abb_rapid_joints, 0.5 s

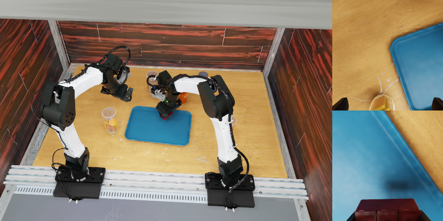R joints 38 114 83 -43 -2 -10, 337 -32 65, 19 19 -96, 75 -66 2, 62. L joints -20 87 70 -47 2 3, 339 177 165, 39 -18 -90, -40 -91 1, 91. Camera -606 -72 1093, 68 3 -73, 5 -100 1
T_ROB_R: MoveAbsJ [38.1,114.5,83.5,-43.2,-2.0,-10.0], vmax, fine, tool0;
T_ROB_R: g_MoveTo 61.8;
T_ROB_L: MoveAbsJ [-20.3,87.0,69.6,-46.8,2.2,3.1], vmax, fine, tool0;
T_ROB_L: g_MoveTo 91.3;

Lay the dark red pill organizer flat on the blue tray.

T_ROB_R: MoveAbsJ [36.8,117.7,82.6,-39.9,-2.9,-11.2], vmax, fine, tool0;
T_ROB_R: g_MoveTo 58.0;
T_ROB_L: MoveAbsJ [-18.8,79.2,66.4,-52.1,1.1,1.4], vmax, fine, tool0;
T_ROB_L: g_MoveTo 92.2;
